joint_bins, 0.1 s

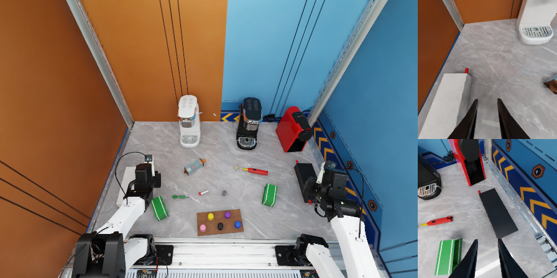R joints -11 42 39 -41 7 12, 234 -371 166, 66 -25 -71, -40 -92 -5, 33. L joints 0 64 25 1 -10 3, 320 339 94, 76 18 -62, 11 -98 -15, 33. Camera -123 59 877, 64 1 -76, 1 -100 0

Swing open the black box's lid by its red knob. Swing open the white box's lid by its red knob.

127 130 127 125 129 121 87 132 121 130 111 128 131 86
